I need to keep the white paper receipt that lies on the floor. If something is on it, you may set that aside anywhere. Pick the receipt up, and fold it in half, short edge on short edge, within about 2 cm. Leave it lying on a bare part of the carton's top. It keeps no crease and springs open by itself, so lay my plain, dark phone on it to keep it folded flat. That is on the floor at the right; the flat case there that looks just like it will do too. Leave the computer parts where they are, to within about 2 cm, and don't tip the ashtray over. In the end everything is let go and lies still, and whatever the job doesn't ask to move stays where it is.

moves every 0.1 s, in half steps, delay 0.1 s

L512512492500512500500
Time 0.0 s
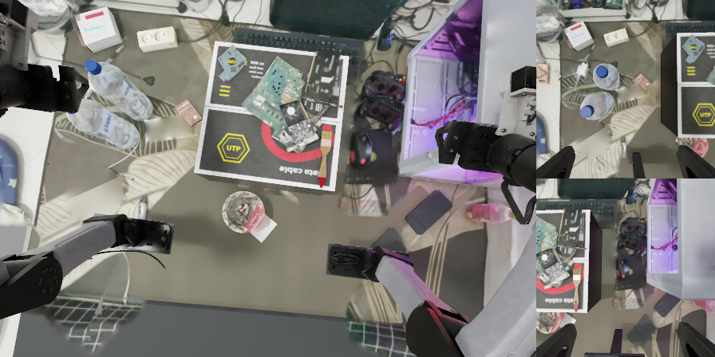C584 R586630284504588547599501489092 L410630308505588548599502487092

L524524483498524501500
L540540472498538501500
L555538466502550499500
L561534464506558500500
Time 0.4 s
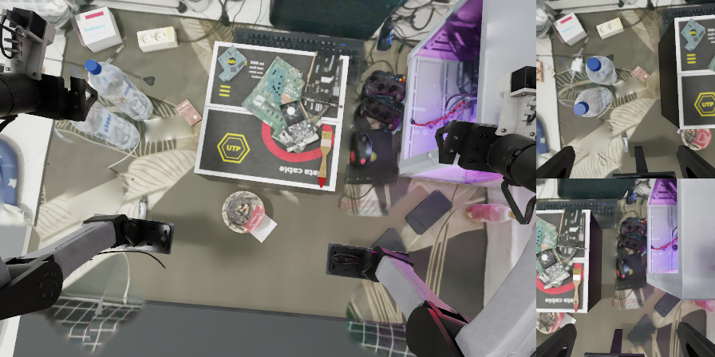C584 R586630284504588547599501489092 L413637305508590542598502478092

L564532468506560500500
L562534470506560498500
L564538469504562499500
L562538468504562499500
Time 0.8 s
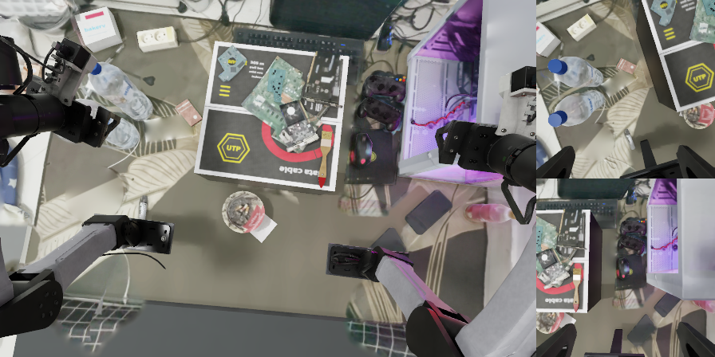C584 R586630284504588547599501489092 L422645298518592536587502450092

L563536466504562499500
L561534464504560499500
L560536462503560497500
L560536462501560498500
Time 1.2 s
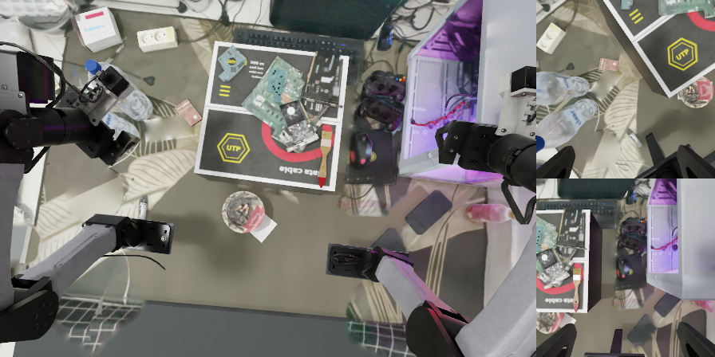C584 R586630284504588547599501489092 L429652293525593528571502430092

L560538462502560499500
L560538462502560499500
L557538459502558499500
L555536460502556499500
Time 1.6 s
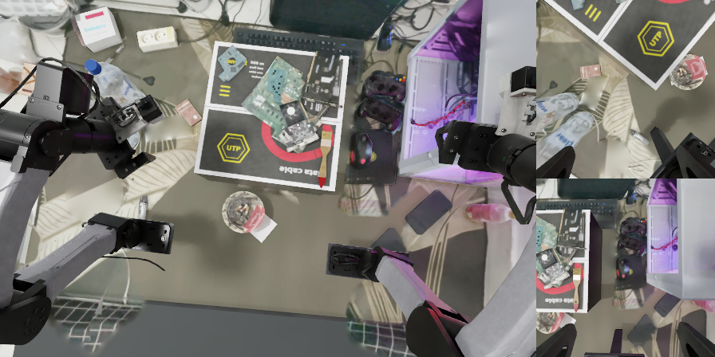C584 R586630284504588547599501489092 L437660288529594518548502412092

L555536460502556499500
L555538460500556500500
L553540460500556500500
L551542461499556502495
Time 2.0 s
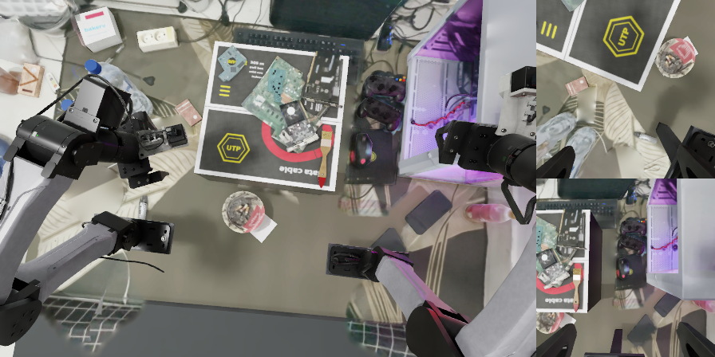C584 R586630284504588547599501489092 L445666281530595509521502402092

L551548461497556505495
L549550461498556507486
L547552460498554507489
L544550463500554508479
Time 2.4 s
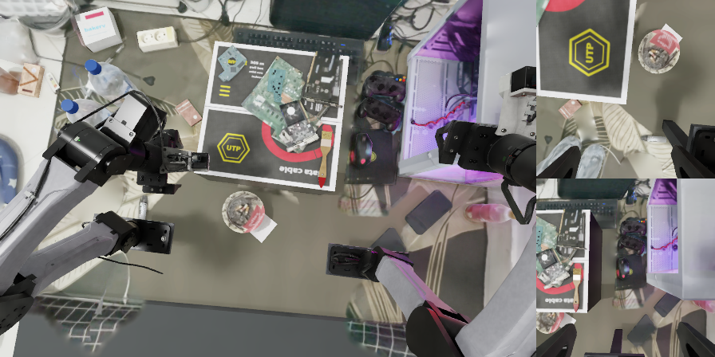C584 R586630284504588547599501489092 L454674274528596498489501401077

L542552465502552508484
L540552466503552510481
L540554466505552509488
L538554466505554511490
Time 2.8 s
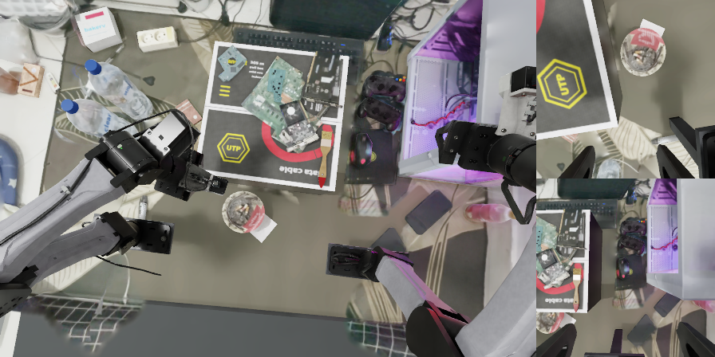C584 R586630284504588547599501489092 L462681268523597492462501408051

L538554466505554511495
L537556469505554511500
L537556469507552510500
L535558469507552510500
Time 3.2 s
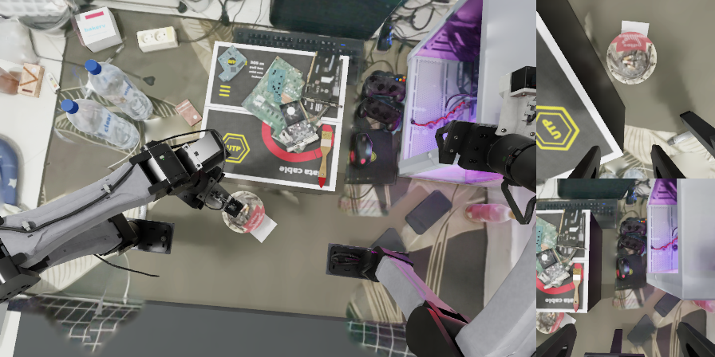C584 R586630284504588547599501489092 L469688263517598489441501420046

L534558467507554509500
L535560469509554510500
L535560469508554508500
L538560473510554507500
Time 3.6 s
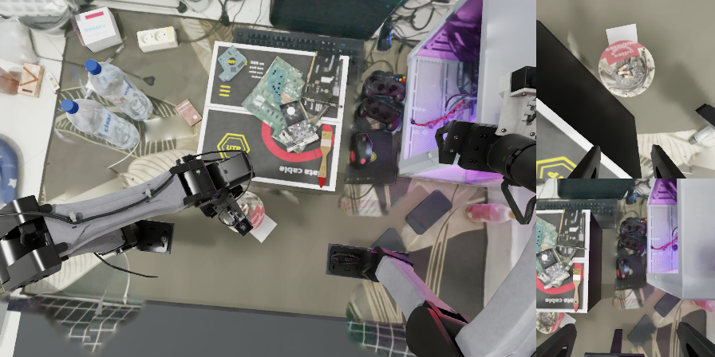C584 R586630284504588547599501489092 L477698257510599488419501441046

L541558476510554507500
L546560479512556505500
L553558481511556503500
L555560482513556501500
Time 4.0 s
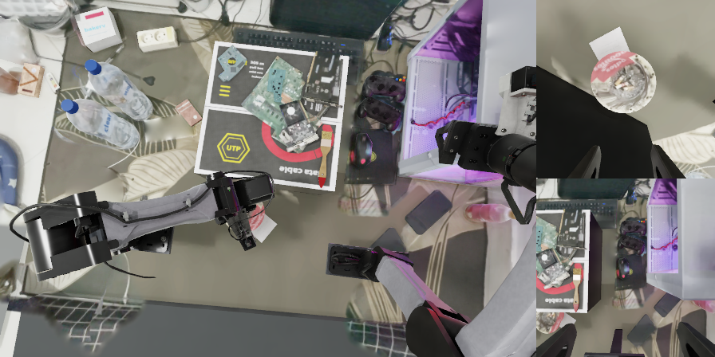C584 R586630284504588547599501489092 L482708252503599490407499462046

L556566484513556501500
L539546491511540501500
L532546495509536502500
L528542496509532502500
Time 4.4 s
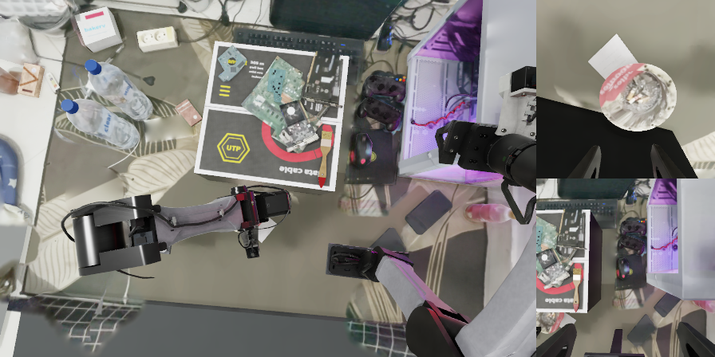C584 R586630284504588547599501489092 L489718249501600494401500487046

L529548494507532502500
L523548492507530504500
L517538495505524503500
L514530498505520503500
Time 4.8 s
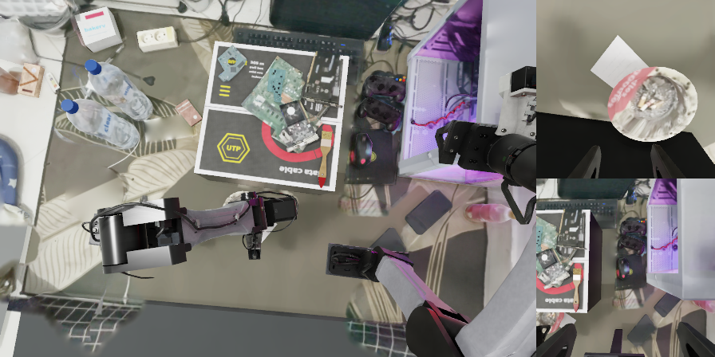C584 R586630284504588547599501489092 L493724248501600496400501499046

L510526499505516503500
L508524498505516505500
L505524496504514505500
L503522497504514505500
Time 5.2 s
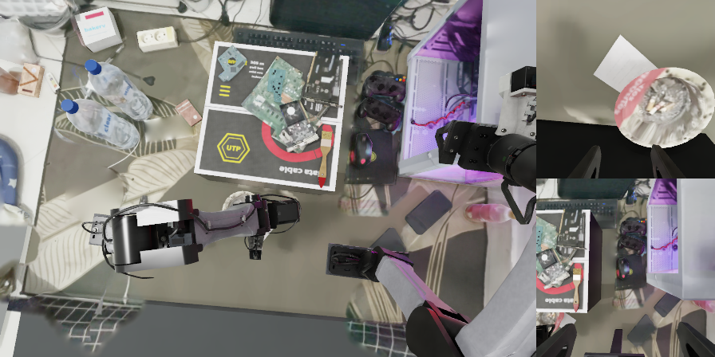C584 R586630284504588547599501489092 L496728247502600498400502506046

L501522498504512505500
L499520498504510505500
L498516499502508508500
L496510499502506508500
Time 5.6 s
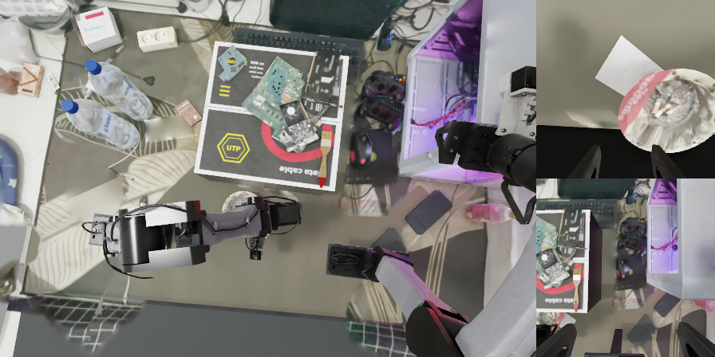C584 R586630284504588547599501489092 L497730247502600499400502509046

L494508500502506508500
L489508499502506508500
L489508499502506508500
L489508499502504508500
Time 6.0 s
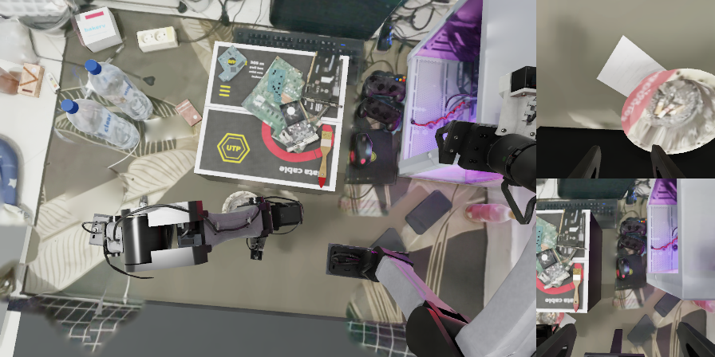C584 R586630284504588547599501489092 L498730247502600499401502511046

L489504499500502506500
L487502499
L487500499
L487500499
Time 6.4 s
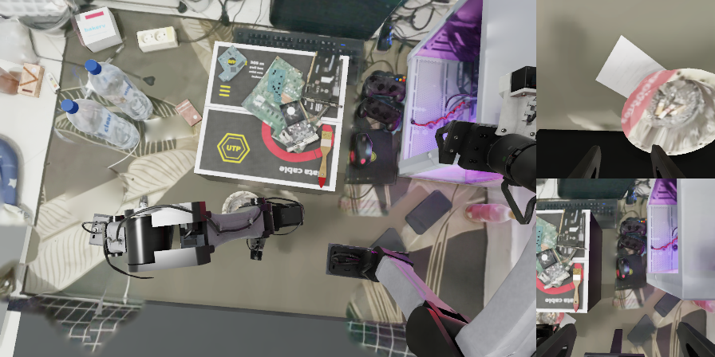C584 R586630284504588547599501489092 L498731247501600499401501512046

L489500499
L494500500
L496500501
hold
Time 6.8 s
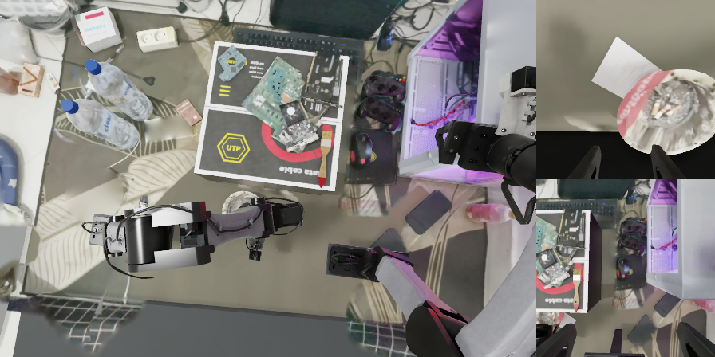C584 R586630284504588547599501489092 L496731247500600499401500512046

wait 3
L503518503
L507538509
L512556511
L520562513
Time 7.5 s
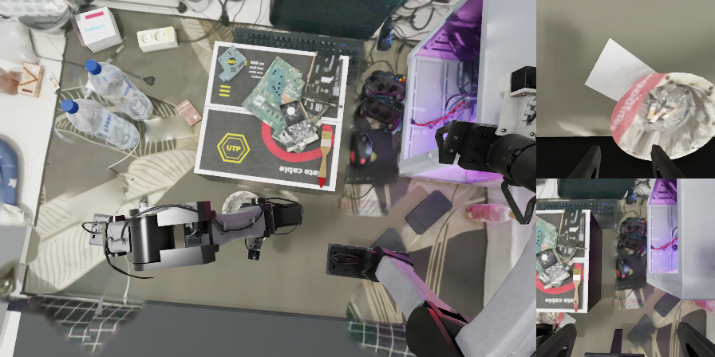C584 R586630284504588547599501489092 L494736246494600499401495513046

L529554513503500489500
L535544513503500487500
L534540511502500485500
L527546509503500487500
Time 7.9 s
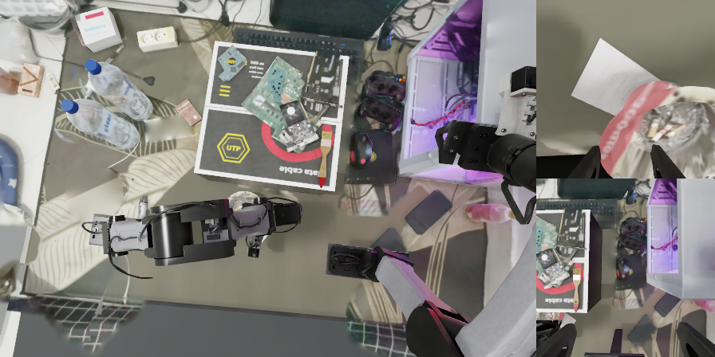C584 R586630284504588547599501489092 L495744247495600498401495513046

L521534509501498489500
L524516510501498489500
L526504509501498487460
L526502509501498489460
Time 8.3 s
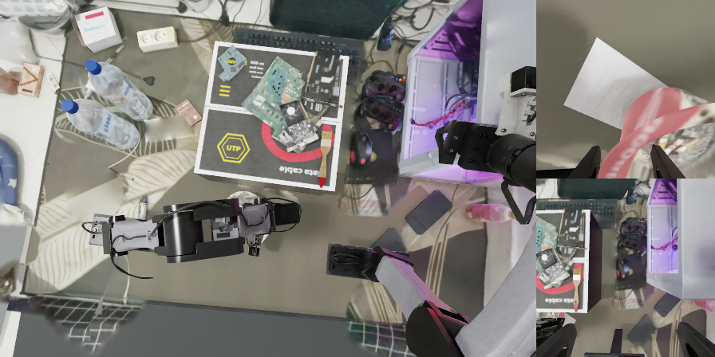C584 R586630284504588547599501489092 L495748247495600499401495513025

L519502509502498491475
L516502506502498491484
L516502506500498492484
L516502506500498494484
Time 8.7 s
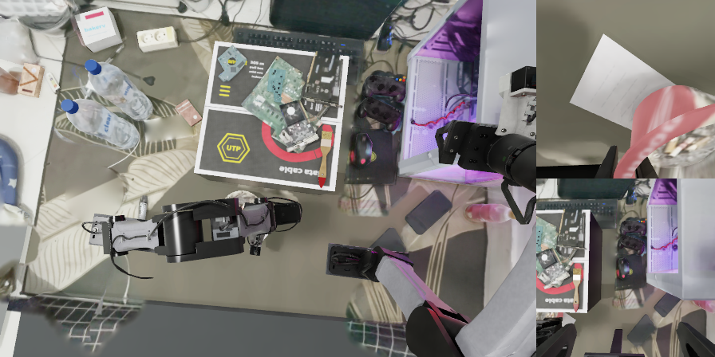C584 R586630284504588547599501489092 L496748248496600499401496513016

L514502504500498494490
L511502503
L511502503
L511502501
L511486501
L511472501
L511456501
L511442501
L511444501
L512446499
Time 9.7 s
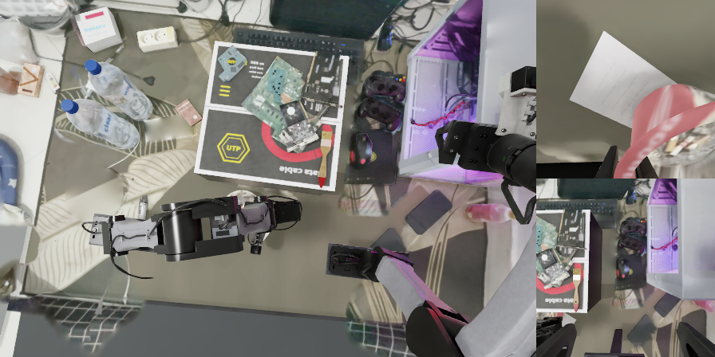C584 R586630284504588547599501489092 L496747248497600499401497512016

L505456495
L498462494
L498462494
L498462492
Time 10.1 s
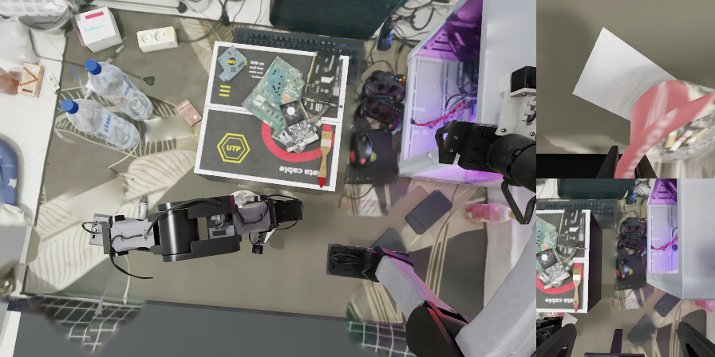C584 R586630284504588547599501489092 L498745249499600500401499512015

L496466493
L488476493
L475490493498502509490
L469502492499502513490
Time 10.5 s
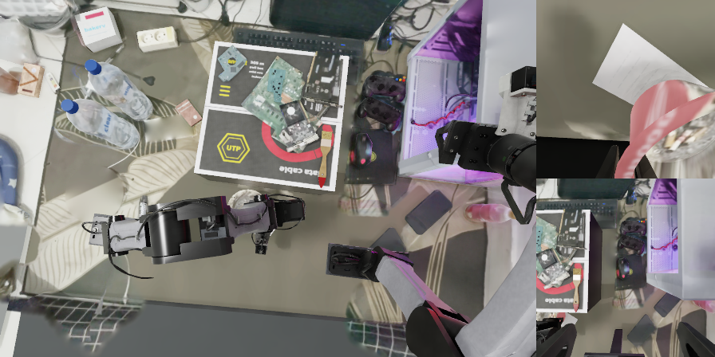C584 R586630284504588547599501489092 L501740249504600500401504512015

L473504493499500511490
L486502496500500506490
hold
hold
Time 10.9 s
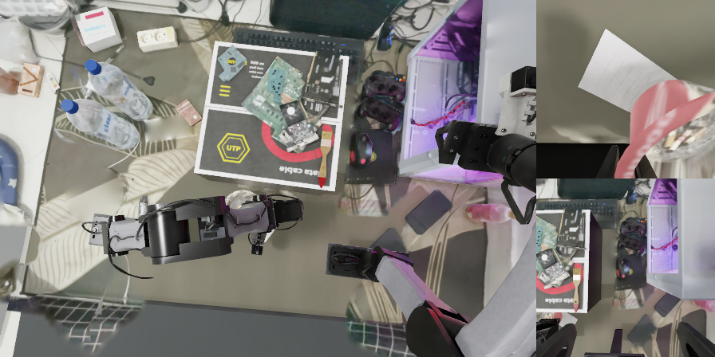C584 R586630284504588547599501489092 L497740249499600500401499512015

hold
hold
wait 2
L478502502501500502490
L452502501
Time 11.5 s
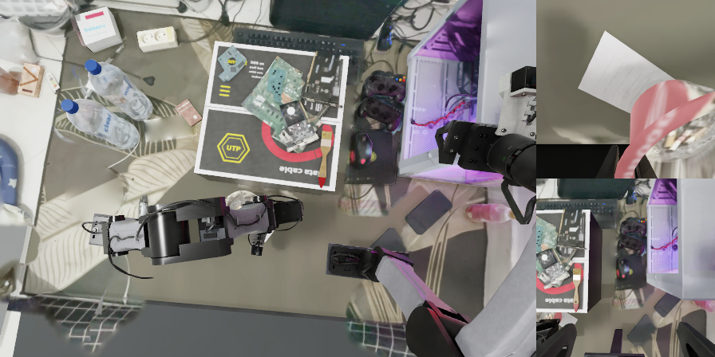C584 R586630284504588547599501489092 L497740248499600500401499512015

L428502502501500504490
L426498504502500501490
L457496508
L462496511504502493490
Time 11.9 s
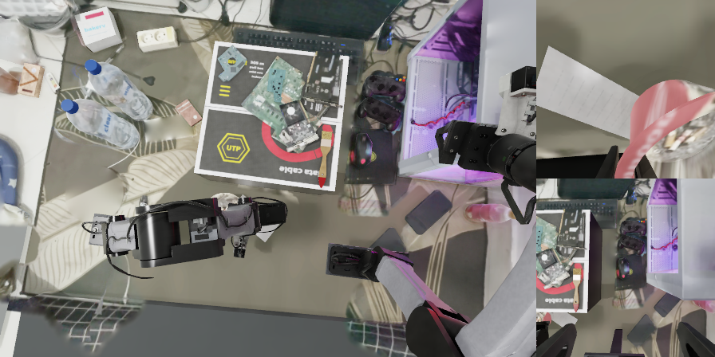C584 R586630284504588547599501489092 L480741246490599499401490512015

L458500512504502493490
L460500513503502495490
L456504514
L463506515505502495490
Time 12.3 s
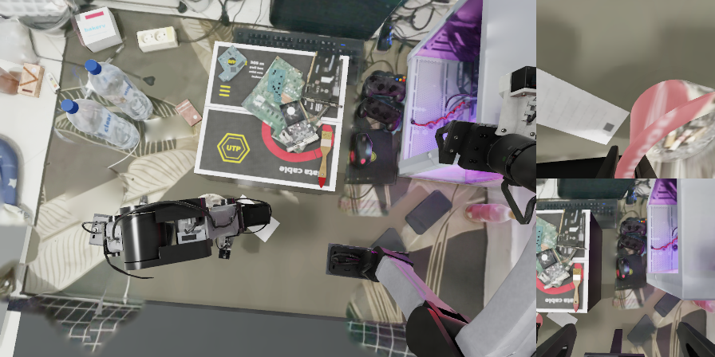C584 R586630284504588547599501489092 L471741246488599498401489512015

L465506514505502495490
L477504513505502495490
L492514515504502493490
L502520514504502493490
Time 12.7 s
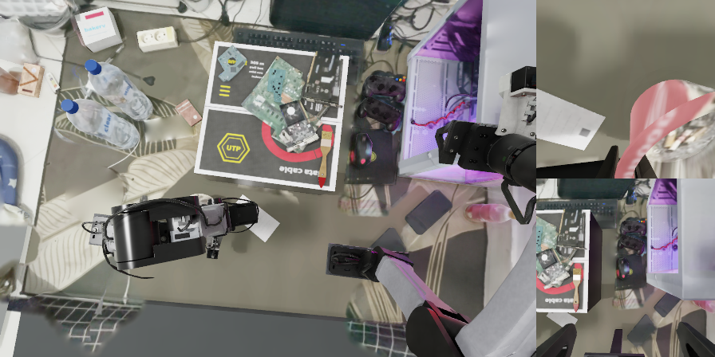C584 R586630284504588547599501489092 L463741246487599498402487512015

L504524513504502493490
L499528513503502495490
L489530512
L484534511
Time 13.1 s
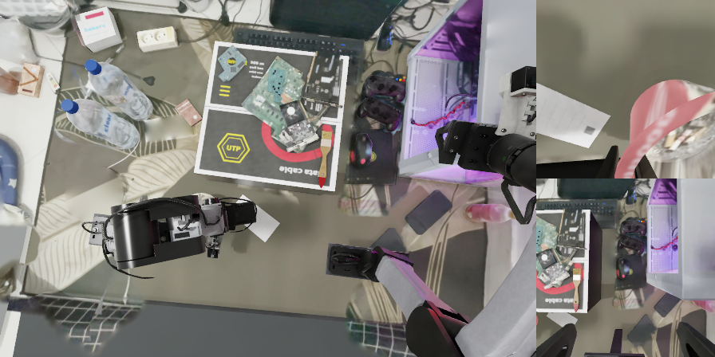C584 R586630284504588547599501489092 L465742247491600499401491512015

L486536508
L490534509
L490528509
L492520508
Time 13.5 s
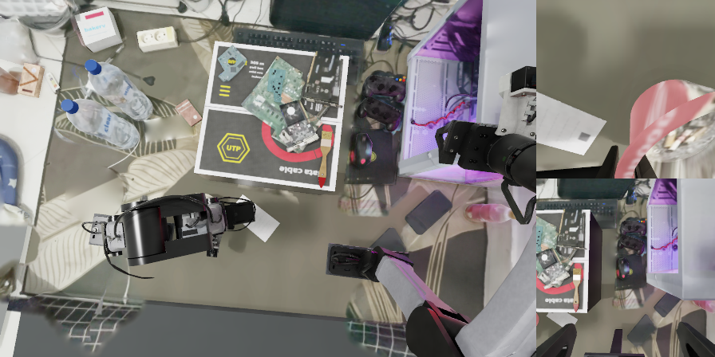C584 R586630284504588547599501489092 L464745247491600499401491512015

L492518508
L492516508
L490516507
L490514507
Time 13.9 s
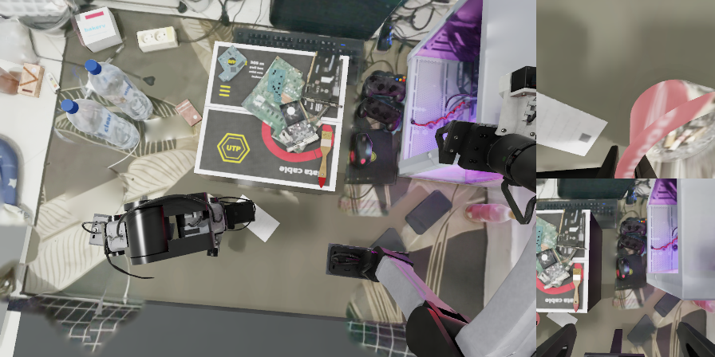C584 R586630284504588547599501489092 L464746247491600499401491512015

L493508504
L497504503
hold
hold
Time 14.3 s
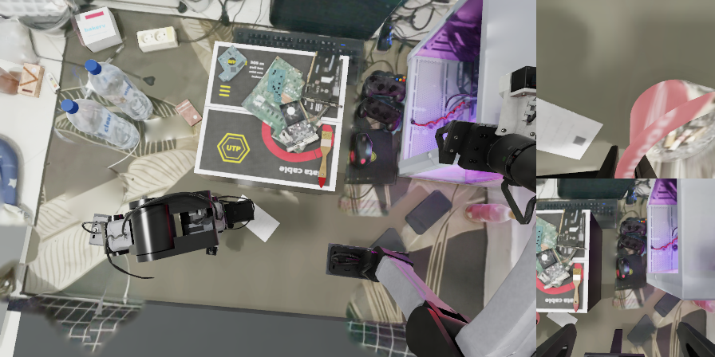C584 R586630284504588547599501489092 L463747248491600500401491513015

hold
hold
R506516490500502500500 L498500499501500502522
R513532480502506501500 L498500499501500502522
R521552465504508501500 L498500499501500502518
